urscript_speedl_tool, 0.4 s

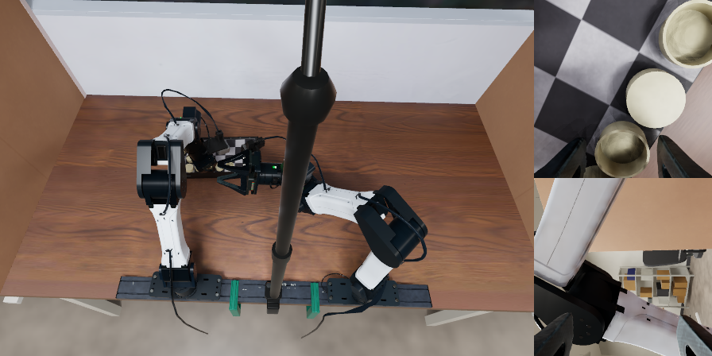R -106 678 420, -99 -12 -3, -12 99 -11, 58. L -197 937 608, 19 97 13, 50 2 -87, 43. Camera 996, 0 86 51, 100 -1 0

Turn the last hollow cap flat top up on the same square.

speedl(in_tool([0.000, 0.000, 0.000, 0.00, 0.00, 0.00]), a=5) # right
rq_move(94) # right
speedl(in_tool([-0.003, -0.001, 0.000, 0.00, 0.00, -0.01]), a=5) # left
rq_move(168) # left
